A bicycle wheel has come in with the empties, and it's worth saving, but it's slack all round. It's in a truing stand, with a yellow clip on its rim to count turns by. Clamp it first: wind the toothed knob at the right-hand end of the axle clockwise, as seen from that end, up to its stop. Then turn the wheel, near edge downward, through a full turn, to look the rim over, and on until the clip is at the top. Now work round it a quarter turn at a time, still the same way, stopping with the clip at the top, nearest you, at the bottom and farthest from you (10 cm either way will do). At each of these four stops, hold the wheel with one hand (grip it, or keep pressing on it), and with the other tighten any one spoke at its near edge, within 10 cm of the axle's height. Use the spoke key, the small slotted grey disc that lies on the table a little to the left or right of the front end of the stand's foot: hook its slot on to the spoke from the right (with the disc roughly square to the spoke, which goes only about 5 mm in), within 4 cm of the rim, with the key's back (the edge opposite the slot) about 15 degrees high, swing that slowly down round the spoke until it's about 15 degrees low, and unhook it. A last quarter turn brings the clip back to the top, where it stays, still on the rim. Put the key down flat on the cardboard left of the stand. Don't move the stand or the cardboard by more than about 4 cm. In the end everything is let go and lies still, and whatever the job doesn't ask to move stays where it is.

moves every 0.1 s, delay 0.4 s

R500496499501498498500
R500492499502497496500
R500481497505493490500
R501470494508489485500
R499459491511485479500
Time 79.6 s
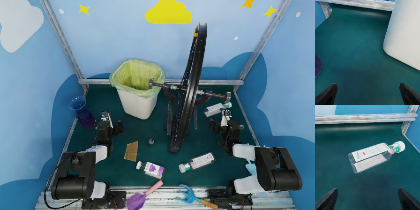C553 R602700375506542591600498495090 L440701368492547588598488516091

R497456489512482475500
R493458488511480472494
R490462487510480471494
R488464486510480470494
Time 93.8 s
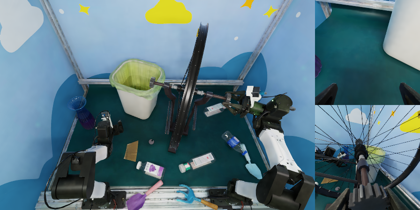C553 R580630358409500541541493591053 L440701368492547588598488516091

R501500506421504541500
R501500506421503541500
R501500505421503541500
R501500505439503532500
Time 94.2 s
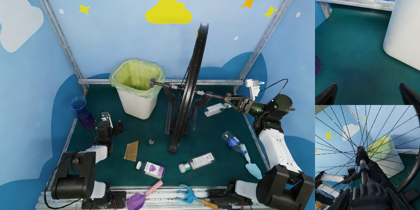C553 R579630358409500541531567567053 L440701368492547588598488516091

R500500503458502522500
R500500502470502515500
R500500500500500500500
R500500500500500500500
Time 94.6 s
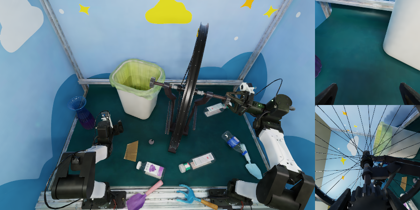C553 R579629358409500543505599511051 L440701368492547588598488516091

hold
hold
R500500500492500504500 L503500500499502501500
R500500500485500508500 L506500500498505502500
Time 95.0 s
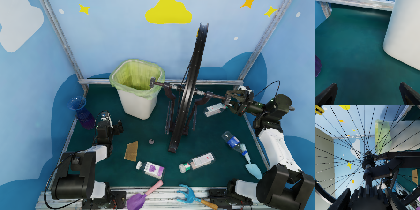C553 R579629359410499543497600496052 L440701368492547588598488516091

R500500500481500510525 L514500500496512506500
R500500500476500512525 L521500500494518510500
R504500492482504509516 L529498500493525514492
R509500485489509506500 L535496499492530516492
R512499477494512504500 L537496496492533517491
R512501475496513503500 L538497494491535517495
R508503486496510502500 L538500491491536518493
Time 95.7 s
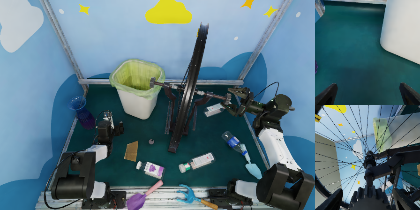C553 R580629359410499543491598482075 L443703368497551586600494507089

R505505497495507503500 L538501489491536518495
R503507504495504503500 L537504486490537517493
R503507505496504502500 L536506485489537517495
R502506504497503502500 L534509483489537517493
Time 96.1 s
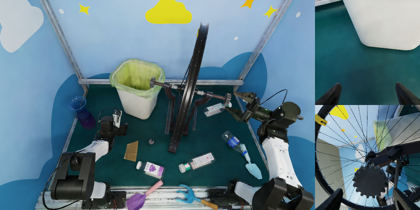C553 R583627351414499551487597480075 L453702369513559579597509477078

R502505504498503502500 L534511480488537517495
R502504503499503501500 L533512476488537516493
R501503502 L531511475488537516495
L530510474488537515493
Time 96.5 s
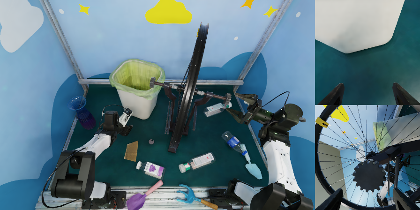C553 R584627350415500553486596478075 L464701368528568568581521446069

L528510473488537515495
R499499498 L527509471487537515495
R498500498 L525509469487537515500
R498499498 L524509468487537515500
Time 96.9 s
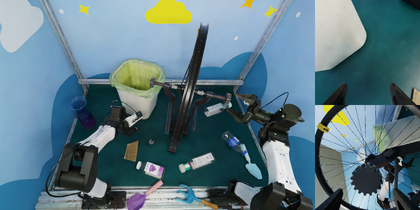C553 R584629351417499555484596476075 L474703366536578551554527420061

L521509467486537515500
L518510467486537515500
L515509467486536515500
L512509466486536516500
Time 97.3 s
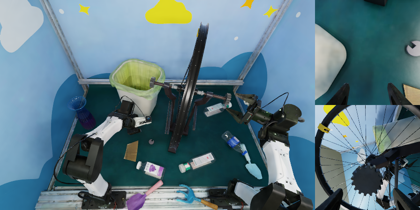C553 R584629351417499556484596477075 L484703363537587532518527405056

L511508466486536516500
L507507467486534516500
L504507468486531515500
L498505471487524513500
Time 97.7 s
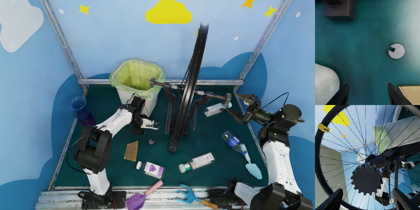C553 R584629351417499556484596477075 L493705359533593513480520404056

L494504474488517511500
L490503476489510508500
L489502479490506506500
L490502481491504505500
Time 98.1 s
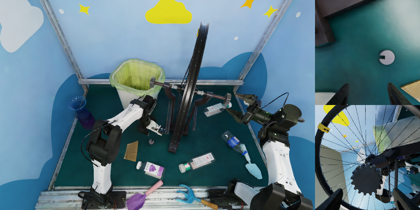C553 R584629351417499556484596477075 L499706355523597499449511415056

L491502483492503505500
L492502484492502504500
L493502485493501504500
L495501488494500503500
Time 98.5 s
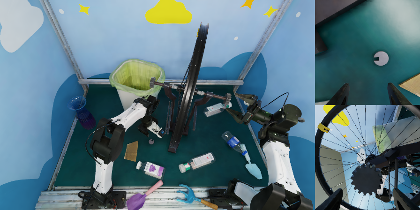C553 R584629351417499556484596477075 L499707353518598494440506420056

L497500491496500502500
L498500495
L499500497
hold
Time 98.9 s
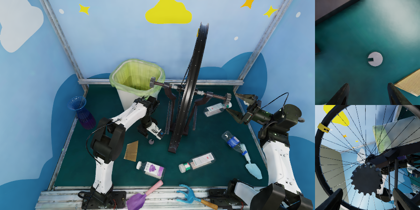C553 R584629351417499556484596477075 L498707351516598490438502421056

hold
hold
L504507501501496499500
L508515502502491498500
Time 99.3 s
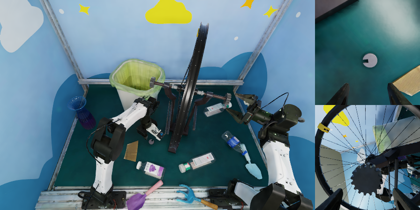C553 R584629351417499556484596477075 L497707349514598487438498421056

L512528498503487498495
L515538495503484497495
L512532496503488497493
L509522500503492497493
L506511505503495497495
L504509504502497498500
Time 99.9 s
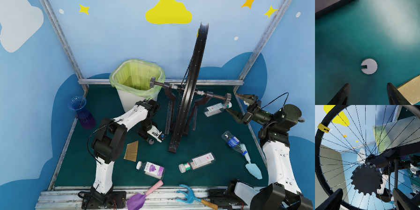C553 R584629351417499556484596477075 L498713347514598486443497418052

L502507502501497499493
L501507501500498499495
L501506501500498499493
L501505501500498499493
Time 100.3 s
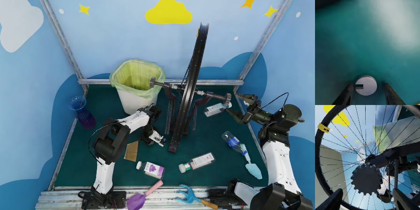C553 R584629351417499556484596477075 L500720345515598488448498415045

L501505501500498499493
L500505500500498499493
L500505500500498499493
L500505499500499499493
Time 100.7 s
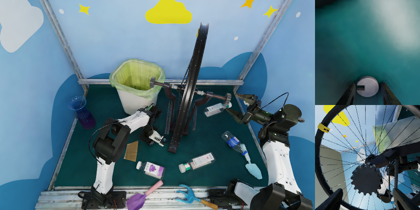C553 R584629351417499556484596477075 L500720345515598488448498415036

L500505499500499499495
L500505499500499499506
L500497499
L500490499
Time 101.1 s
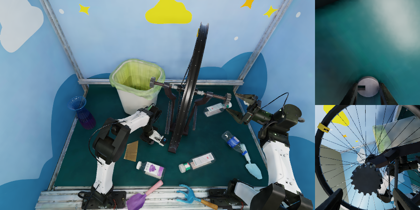C553 R584629351417499556484596477075 L501720345516598489449498414031

L499472499
L498455500
L499449501
L500448502
L498461499
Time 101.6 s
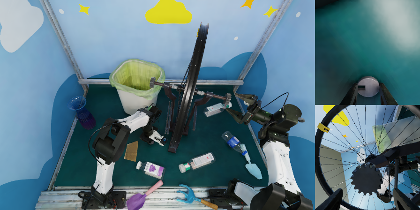C553 R584628351417499556484596477075 L501720345516598489449498414031

L496472497
L497480497
L498481499
L499481501502500498500
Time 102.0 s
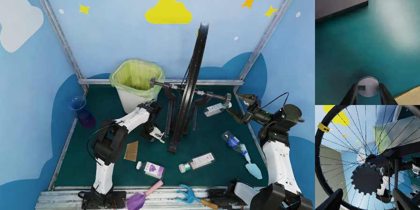C553 R584628351417499556484596477075 L501711346515598488449498414031

L500481502502500498500
L500482503503500498500
L500487503502500498500
L500494500
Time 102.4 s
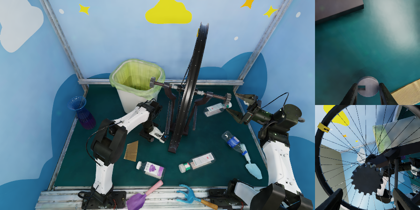C553 R584628351417499556484596477075 L500710345514598486449495414031

hold
L501502500
L501502500
L501502500
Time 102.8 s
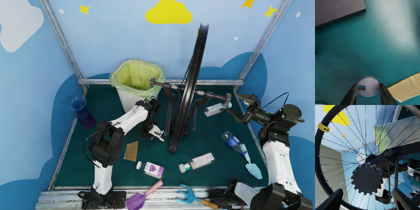C553 R584628351417499556484596477075 L500705346516598489450498414031

L501502501
L501502501
L501502501
L501503500
L500503500
L500503500
L500503500
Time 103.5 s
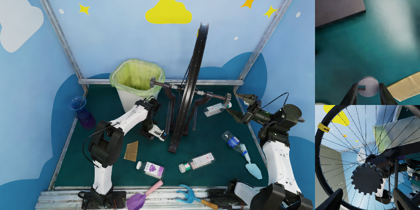C553 R584628351417499556484596477075 L500705345516598489450498414031

L500503500
L500503500
L500503500
L500502500
L500502500
L500502500
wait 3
R497499497501499499500 L497496500502500497500
R495497493503499498500 L494492500503500495500
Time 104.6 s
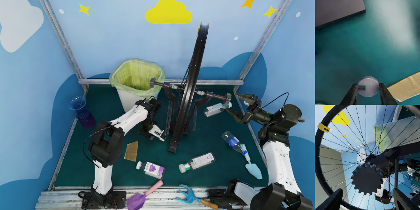C553 R584628351417499556484596477075 L500705345516598488449498414031

R486492483507498496500 L487480499507500488500
R478488475511497494500 L482464500513499481500
R469486469515496492496 L482445501519497474500
R465487469517495492500 L486435503524496470500
R466489474517496492495 L493434503525496468500
R469490480517498493500 L497436501525496468500
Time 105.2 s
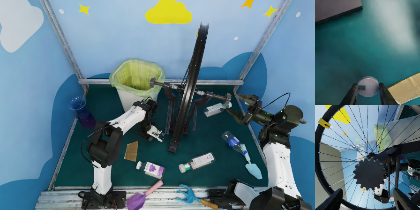C553 R582626348416499555487597482075 L497706345520597489450500413031

R471489484517499494500 L502435498526497468500
R472484485519500495500 L505431496527497468500
R472481485521500495494 L508426492529498468500
R473480486521500495494 L510422490530498468500
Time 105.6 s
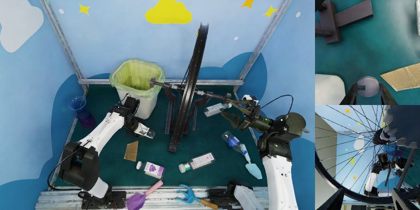C553 R569618334411496545497600503071 L489688344545589511461531413031

R475480487521500495494 L514420485530500469500
R476481487522501495500 L517418481531502470500
R477484488521501496500 L521418477531504471500
R476484486521501496500 L524418472532506471500
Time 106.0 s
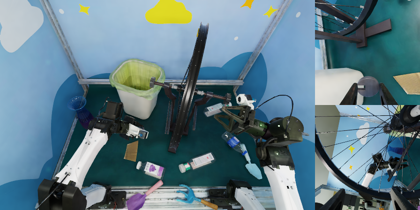C553 R558612324407492536501597525067 L488671340566567534477561424031

R478484485522501496495 L527418468532507471500
R478484485523501495495 L526416467532507470500
R479487486522501495495 L523415466531506468500
R478489487522500495500 L519414466530504466500
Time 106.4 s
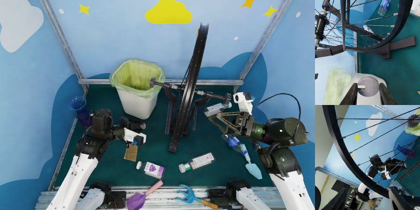C553 R549604314404487526501588548063 L493651333580536548495584445031

R477492488521500494500 L513413463528503463500
R476494489522500494500 L507412461526502461500
R475494488522500494500 L498412459524501458500
R475495487523500494500 L492413457522501456500
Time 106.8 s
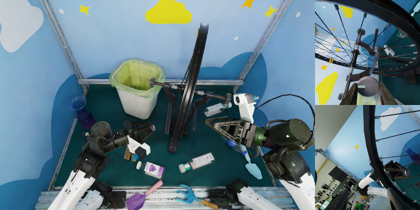C553 R542597303402484514497573568057 L504633321591504541510594469031

R473495486523500495500 L486416455519501454500
R471495486524500495500 L482419454517500453500
R470496489522501495500 L478429458516498456500
R470497491521501495500 L474436462515495458500
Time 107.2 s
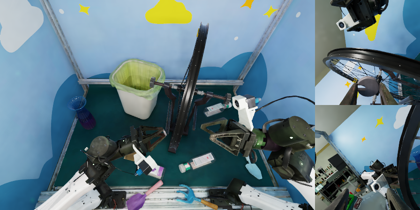C553 R535592294401485502493555583057 L512615306592470526534593488031

R476500497516503496500 L469447474511493464500
R481503500512503497500 L467454482508492469500
R488505504507504498500 L463460492505492475500
R493503504504503499500 L466466498502493480500
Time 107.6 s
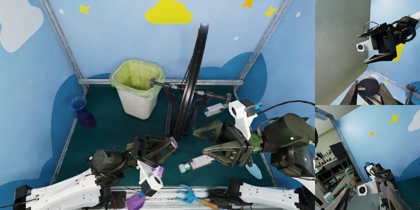C553 R528588285401488491487535593057 L517598289579439507561579496031

R496500504502503500500 L471473502499495484500
R496499504 L475477502498496487500
R496500503 L478479502498497489500
R495501503 L480481503498498490500
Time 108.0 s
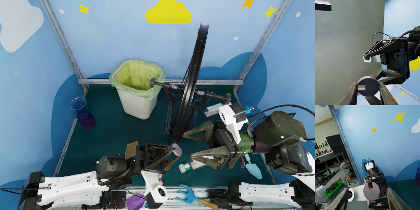C553 R522589284401492490488525596057 L516592283567426502574567505031

R495501503 L482483502498498491500
R496501502 L486489501498499494500
R498500501 L492494501499500497500
L497498500
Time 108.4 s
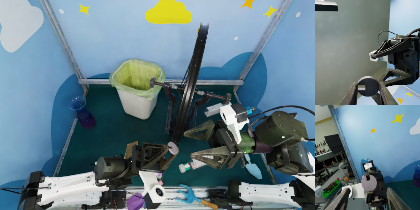C553 R522589284401492491490523597057 L514589283563422503577563508031

R501498500 L502501500
R501498500 L504503500
R501498499 L504503500
L504503500
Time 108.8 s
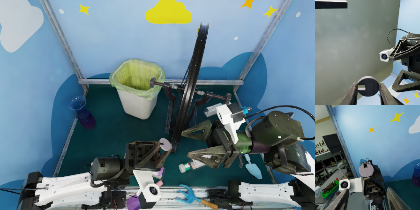C553 R521589285401493492491524597057 L509585283556418505582557509031

L504503500
L504503500
L504503500
L504503500
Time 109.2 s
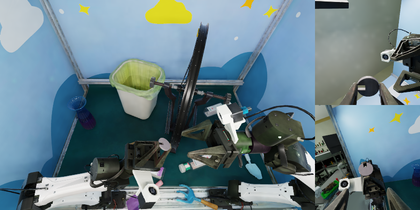C553 R521589285401493492491524597057 L509585283556417505582556508031

L503502500
L502502500
hold
hold
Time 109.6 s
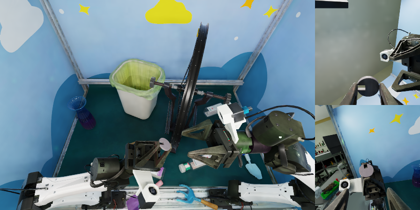C553 R521589285401492492491523597057 L509585283557418505582557507031

hold
hold
R495500500
R490498499501498500500
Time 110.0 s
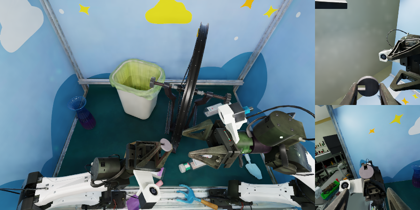C553 R521589285401492492491523597057 L510586283557418504581558507031

R483497499501498500495
R479494499502498500495
R480492498502499501495
R483492500
R486490501502502502500
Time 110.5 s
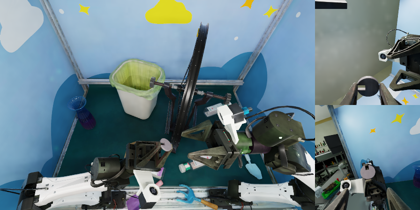C553 R520589284401492491489523597056 L510586283557418504581558508031

R487489502502502502500
R488491503502502502500
R490494503502502502500
R494495503
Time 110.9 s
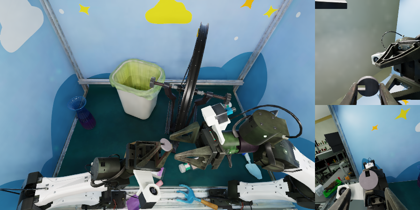C553 R513589283401494488487524596050 L510586283557418504581558508031

R497494502
R498494502
R499495502
R499495502
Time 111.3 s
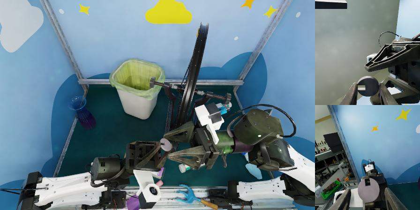C553 R510588283401494488487523596050 L510586283557418504581558508031

R499495502
R499496502
R499497502
hold
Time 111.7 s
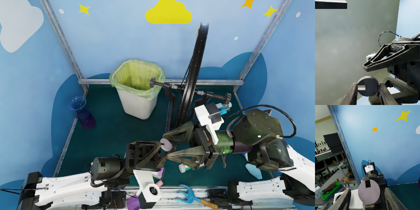C553 R509588283401493489487522597050 L510586283557418504581558508031

hold
hold
hold
R500500500500500500495
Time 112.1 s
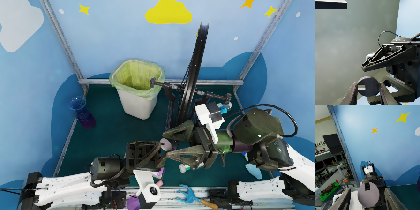C553 R509587283401493489488521597050 L510586283557418504581558508031

R500500500500500500495
R500500500500500500493
R500500500500500500493
R500500500500500500493
R500500500500500500493
